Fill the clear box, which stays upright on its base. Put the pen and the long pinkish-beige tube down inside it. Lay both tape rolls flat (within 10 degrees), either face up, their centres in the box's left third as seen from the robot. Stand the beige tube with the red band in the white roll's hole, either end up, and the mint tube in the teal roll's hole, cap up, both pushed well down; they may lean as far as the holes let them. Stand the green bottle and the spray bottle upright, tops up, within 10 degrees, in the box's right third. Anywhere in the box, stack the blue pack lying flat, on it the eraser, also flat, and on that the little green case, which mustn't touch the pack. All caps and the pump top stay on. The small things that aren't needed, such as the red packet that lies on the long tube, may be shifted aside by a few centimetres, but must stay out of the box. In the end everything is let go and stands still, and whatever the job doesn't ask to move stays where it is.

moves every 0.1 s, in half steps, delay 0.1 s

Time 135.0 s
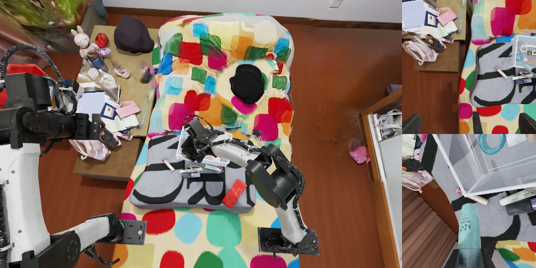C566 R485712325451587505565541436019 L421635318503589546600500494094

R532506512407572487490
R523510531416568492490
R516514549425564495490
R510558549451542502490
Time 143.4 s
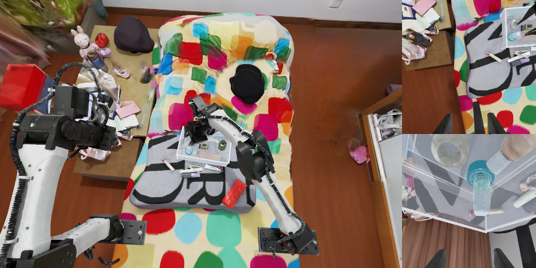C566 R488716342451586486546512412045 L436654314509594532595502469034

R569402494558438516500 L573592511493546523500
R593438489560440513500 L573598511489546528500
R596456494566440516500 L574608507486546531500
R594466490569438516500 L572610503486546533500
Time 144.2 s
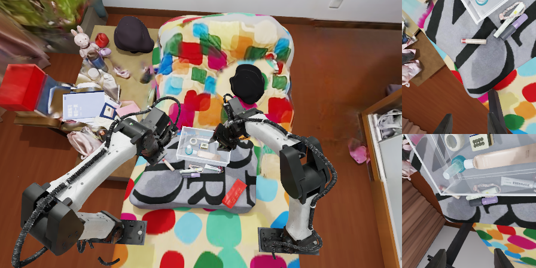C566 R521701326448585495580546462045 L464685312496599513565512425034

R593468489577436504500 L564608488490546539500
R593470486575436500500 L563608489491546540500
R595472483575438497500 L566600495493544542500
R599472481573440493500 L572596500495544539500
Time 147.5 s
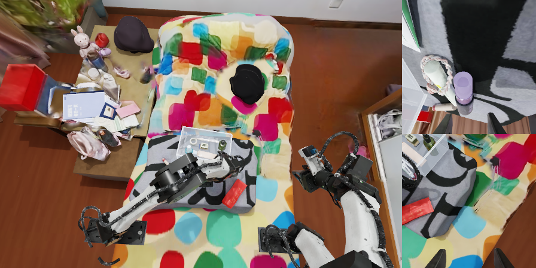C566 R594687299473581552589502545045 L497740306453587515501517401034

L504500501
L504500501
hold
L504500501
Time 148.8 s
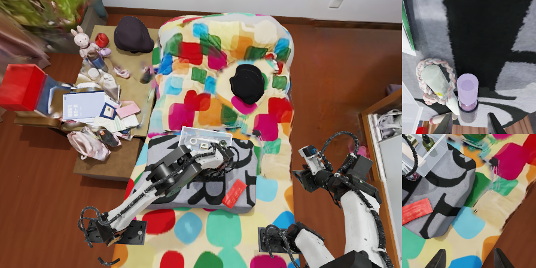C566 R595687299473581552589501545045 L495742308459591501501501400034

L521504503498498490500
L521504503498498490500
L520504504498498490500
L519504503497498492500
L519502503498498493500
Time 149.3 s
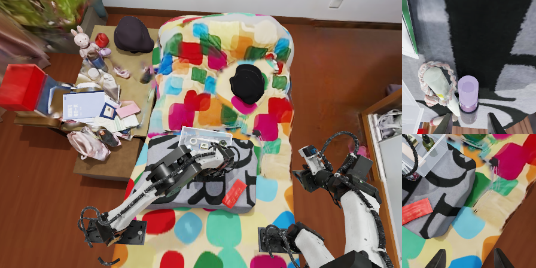C566 R595687299473581552589501545045 L497742308460592500501501400034

L513504501
L503506497
L497506497
L494506498
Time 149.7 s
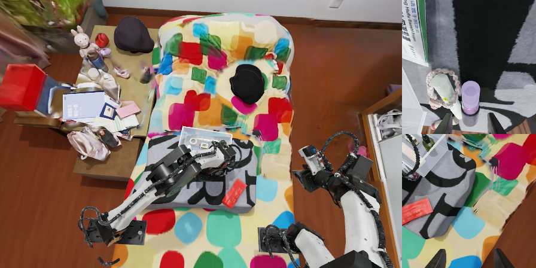C566 R595687299473581552589501545045 L499742309463593500502501400034

L496504499
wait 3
L501512501500502500500
L503524503501502499500
L503530503
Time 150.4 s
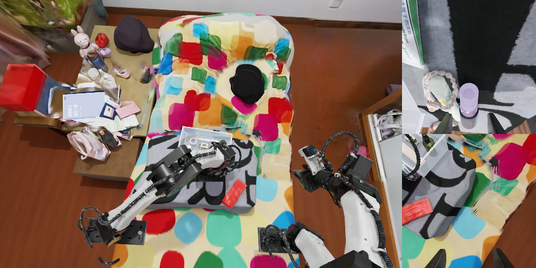C566 R595687299473581552589501545045 L498744308462593499501500400034

L503528503
L502520504
L503522505
L502520504
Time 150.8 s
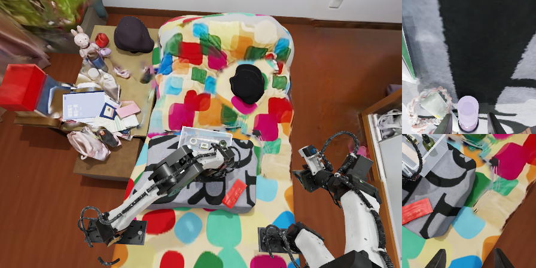C566 R595687299473581552589501545045 L498747308463593500501500400034

L501516501
L501506501
hold
hold
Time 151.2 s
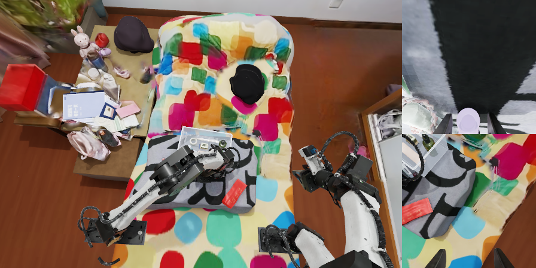C566 R595687299473581552589501545045 L498749308463593500501500400034

hold
hold
L499500501499500501475
L499500501499500501475
L500500500499500501488
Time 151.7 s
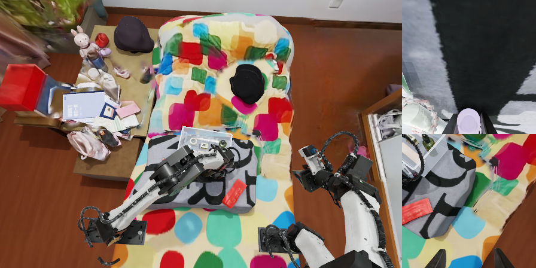C566 R595687299473581552589501545045 L498749308463593500501500400018

L500500500500500500492
L500500500499500501492
L500500500499500501492
L511462502501500496490
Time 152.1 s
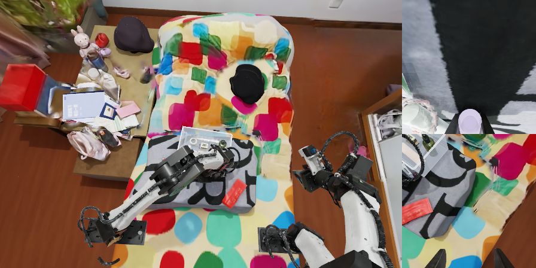C566 R595687299473581552589501545045 L498749308463593500501500400018

L521424503502500489490
L529394504497492470490
L536364505493486454490
L537356509491480441490
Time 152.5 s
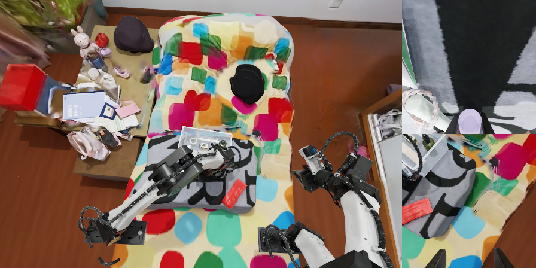C566 R595687299473581552589501545045 L500742307469595497503497400018

L541366520491478435490
L543390524490478433490
L550404523490482430490
L561410528493488427490
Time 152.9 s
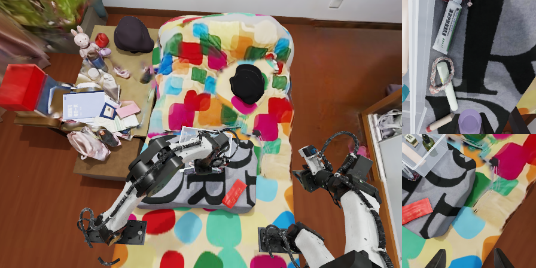C566 R595687299473581552589501545045 L503727310498599489514490402018

L573406538498490421490
L585404549503494415490
L588402554508498413490
L591402560512502411490
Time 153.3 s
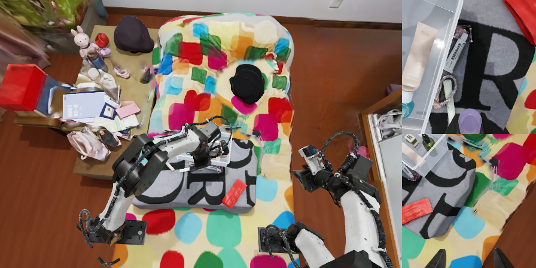C566 R595687299473581552589501545045 L510720315529595486516481403018

L593402561516506410490
L594402562520512408490
L595400565523516408490
L598408568527522406490
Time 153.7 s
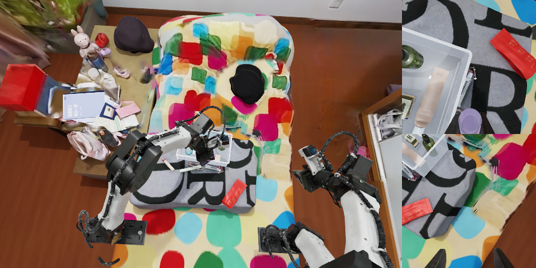C566 R595687299473581552589501545045 L521714323560579488509479403018

L593428567530528406490
L580474555530532412490
L568502547532534416490
L550520537534534423490
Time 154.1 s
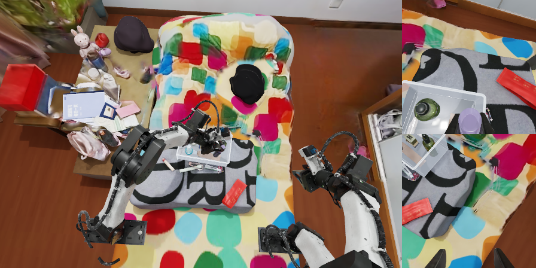C566 R595687299473581552589501545045 L531717330582555486493485401018

L537522530534532429490
L523520523528524445490
L512520516519518461490
L511490515517512469490
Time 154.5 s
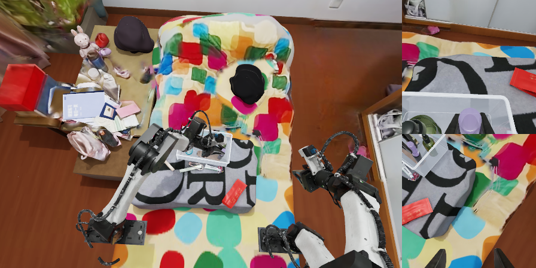C566 R595687299473581552589501545045 L533733331590539480482491402018

L512466516517510475490
L508464512514506481490
L506466514512504484490
L506466514512504484490
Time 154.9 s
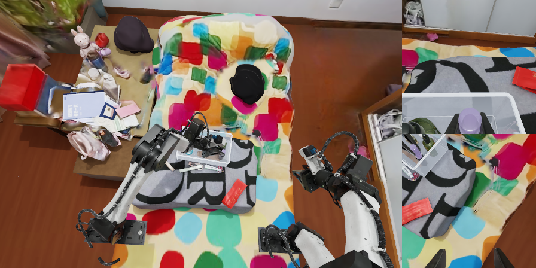C566 R595687299473581552589501545045 L534732332591535479480494402018

L505468512510504485490
L503472511509504487490
L503478508508502491490
L505484507505502494490
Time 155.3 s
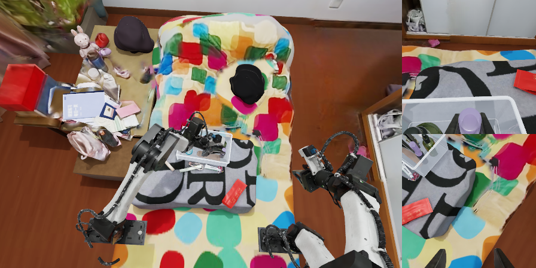C566 R595687299473581552589501545045 L534730333593531479478499402018

L504490504
L503492503
hold
hold
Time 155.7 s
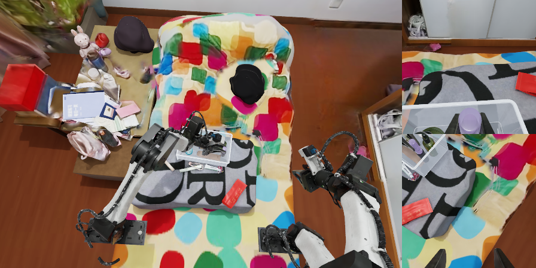C566 R595687299473581552589501545045 L534728334593530478477501403018

hold
L508508497
L517518493501498501490
L515524492
L509532492
L507534493496498504490
L507532493495498506490
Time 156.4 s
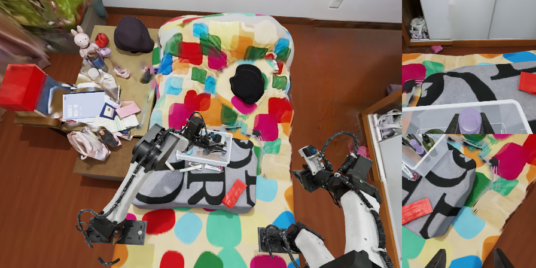C566 R595687299473581552589501545045 L535730334593529479477503403018

L507524495496498504490
L505520494496498504490
L505520494495498506490
L504520493495498506490
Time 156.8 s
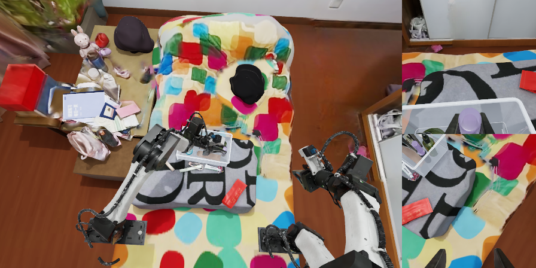C566 R595687299473581552589501545045 L535730334593529479477503403018

L505520491495498506490
L502520491495496506490
L502516494495496506490
L500510500497496503490
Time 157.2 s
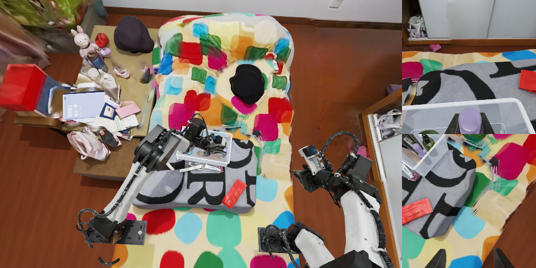C566 R595687299473581552589501545045 L536732333593530479477501403018

L497506503
L496504502
hold
hold
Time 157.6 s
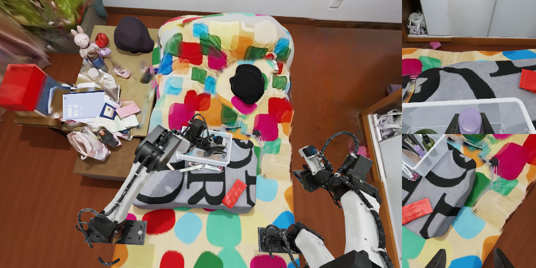C566 R595687299473581552589501545045 L536733333593531479478500402018

hold
hold
L498502496
L498502496
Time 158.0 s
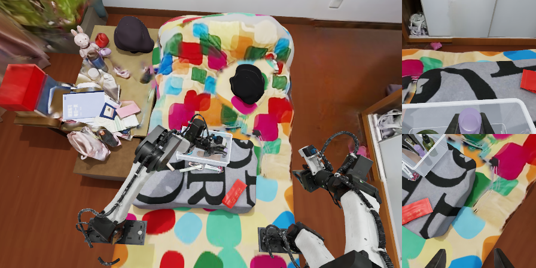C566 R595687299473581552589501545045 L536733333593530480478501402018

hold
hold
hold
hold
L500498500500500500523
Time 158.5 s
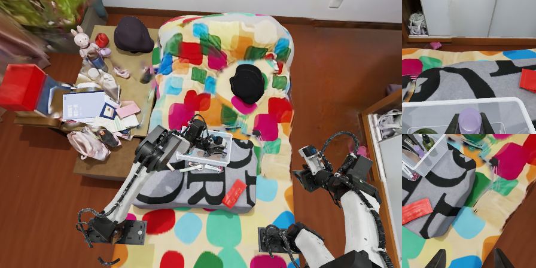C566 R595687299473581552589501545045 L536733333593530480478501402018

L500500500500500500523
L500500500500500500516
hold
hold
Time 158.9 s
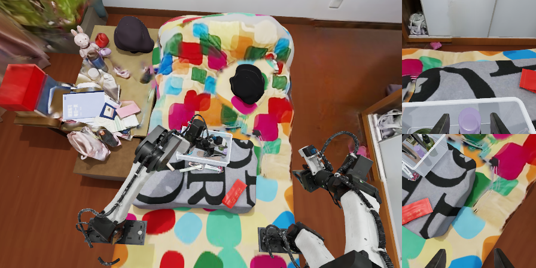C566 R595687299473581552589501545045 L536733333593530480478501402039

hold
L509458505
L517418507
L516386506492492509500
L517354507483486517500
L498362506469468529500
L473396500454454542500
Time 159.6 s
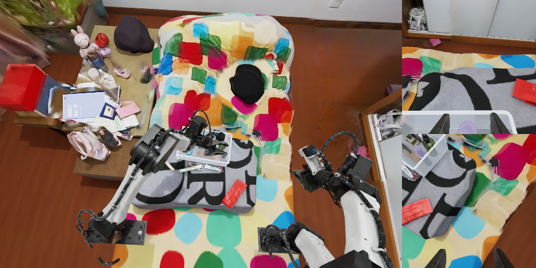C566 R595687299473581552589501545045 L537719333592535483484493402039

L441452488444442552500
L427488486440436556500
L420506485440432556500
L421504489445430553500
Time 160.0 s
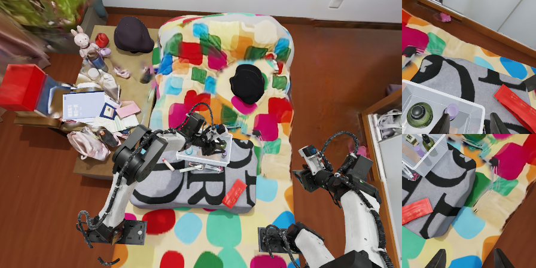C566 R595687299473581552589501545045 L527716329584555495517465408039

L423494490451428553500
L423488490456426552500
L423484490461424553500
L420486488463422553500
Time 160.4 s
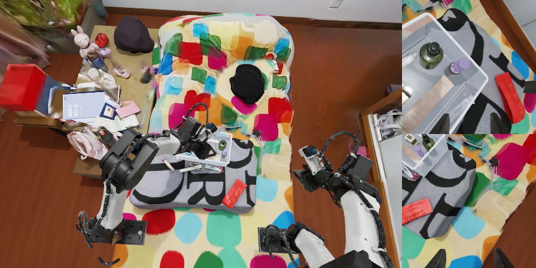C566 R595687299473581552589501545045 L516717327567574505556455431039

L414490485468420554500
L410490484471418554500
L406488486478416555500
L404484487485416556500
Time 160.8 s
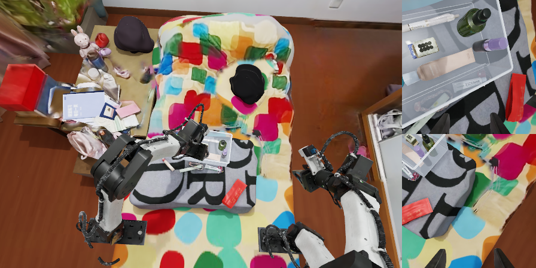C566 R595687299473581552589501545045 L506719324542590512587464465039

L404478490496416555500
L406472494503414554500
L409464500516416551500
L411460504523418550500
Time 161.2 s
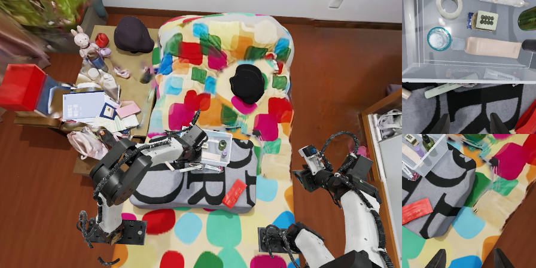C566 R595687299473581552589501545045 L494721320511598518599488502039

L413454508534422546500
L413452511541424544500
L414458512551428542500
L411466510556432539500
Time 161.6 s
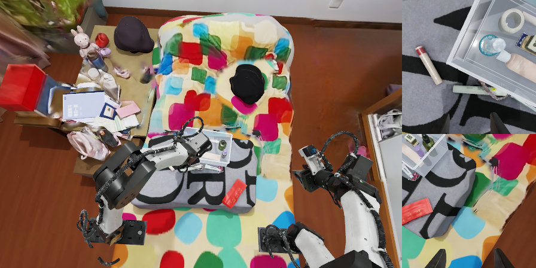C566 R595687299473581552589501545045 L485720320484594531593504536039

L411486504560438538500
L408506498563442537500
L421534499564452533500
L436550502567462530500
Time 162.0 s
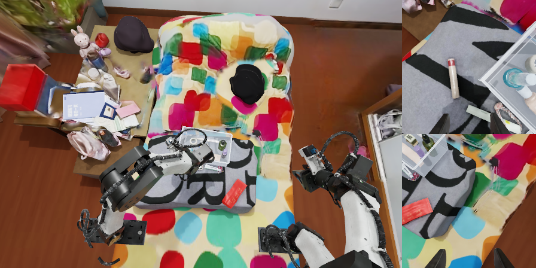C566 R595687299473581552589501545045 L475724319460580545579504562039

L458564505558476525500
L474572509551486521500
L479562505531494519500
L482550505517498517500
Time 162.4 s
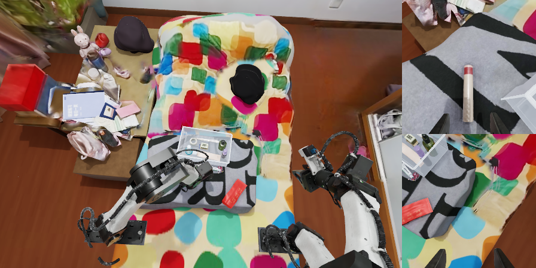C566 R595687299473581552589501545045 L468741315447566553572502569039

L495514514511502512500
L504490520512502508500
L502478518510504509500
L498478517509502511500
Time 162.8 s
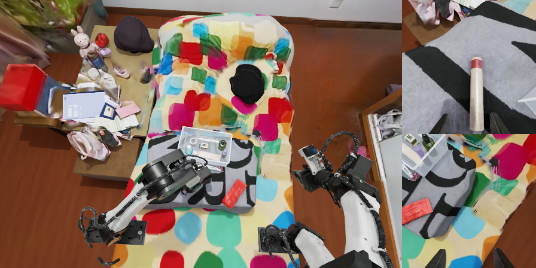C566 R595687299473581552589501545045 L468745316447565554571500570039

L495476514508502512500
L494476513508502512500
L491480508506502514500
L487484502502502513500
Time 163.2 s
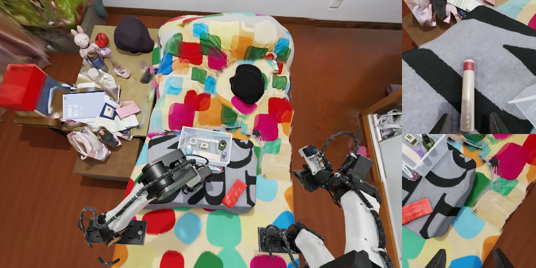C566 R595687299473581552589501545045 L469744318447563557572498570039

L489490498499502510500
L491496498499502507500
L497498497
hold
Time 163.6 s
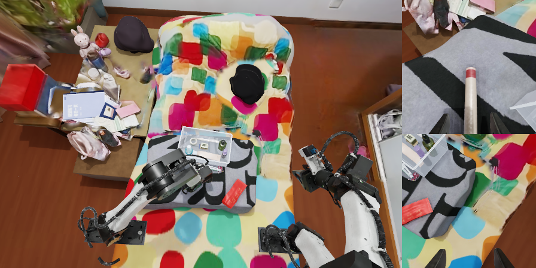C566 R595687299473581552589501545045 L468742318444560557572501569039

hold
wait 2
L504514501
L507524504500500497500
L506530505
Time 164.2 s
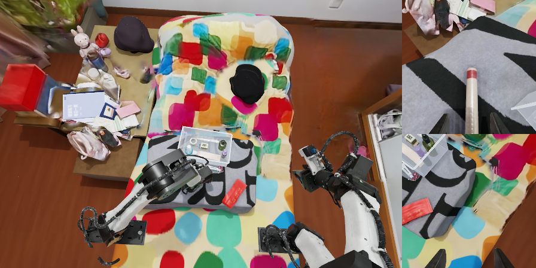C566 R595687299473581552589501545045 L468743318444560557572502569039

L504530504
L506524505
L507522507502500494500
L510518506502500494500
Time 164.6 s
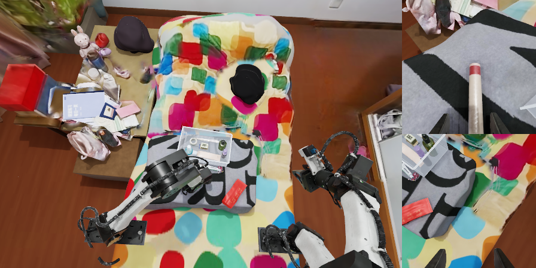C566 R595687299473581552589501545045 L467747317443559556572504569039

L510516506502500494500
L507512507502500494500
L507508507501500493500
L507508507502500494500
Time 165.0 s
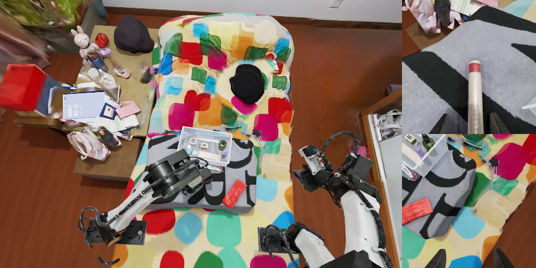C566 R595687299473581552589501545045 L467748317443559556572504569039

L507506507502500494500
L507506504502500494500
L506506505
L503506503
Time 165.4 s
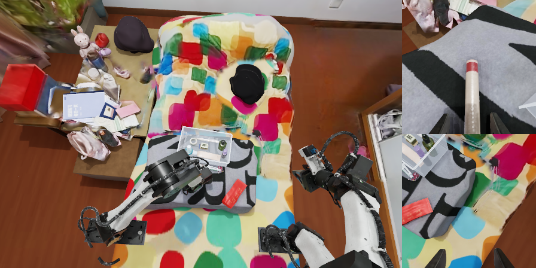C566 R595687299473581552589501545045 L468748318444560557572501569039

L500504500
hold
hold
hold
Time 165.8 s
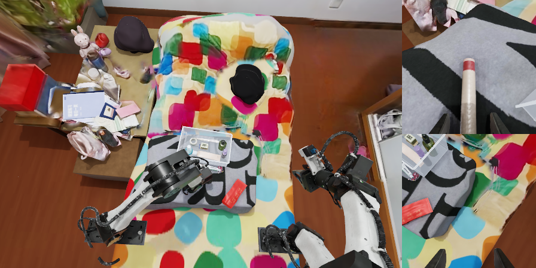C566 R595687299473581552589501545045 L469749318445560558572500569039

hold
L497500497497500500467
L499500499497500500467
L500500497497500500486
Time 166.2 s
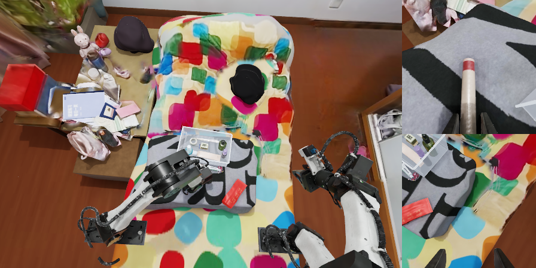C566 R595687299473581552589501545045 L469749318445560558573501569014

L500500497499500499494
L500500497499500499494
L500500497499498499494
L506466500500498494490
L514432502499498492490
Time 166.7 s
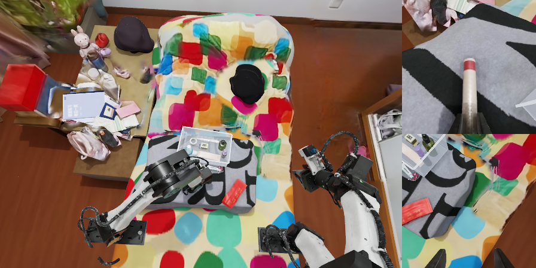C566 R595687299473581552589501545045 L468749318445560558573501569014

L514404496486490480490
L520384499474484472490
L510386495463476470490
L492400488452470473490
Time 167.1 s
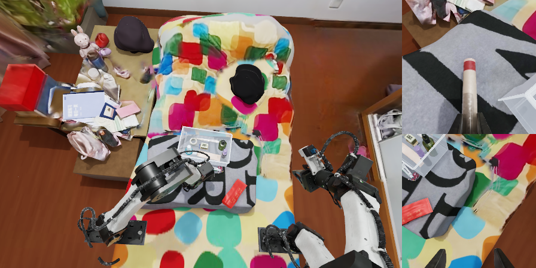C566 R595687299473581552589501545045 L472734319451571550569497573014

L494416489445468472490
L507420493446468468490
L526422510452468458490
L539424519456468450490
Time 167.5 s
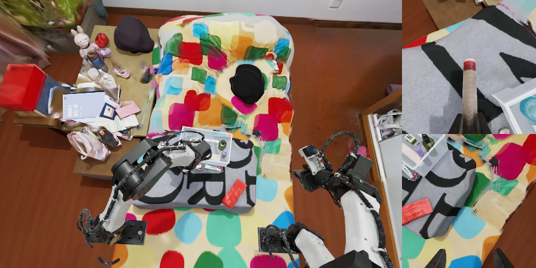C566 R595687299473581552589501545045 L473725321457587523555505584014

L550430531461470444490
L556434536465472440490
L559444542468474437490
L562452544469476435490
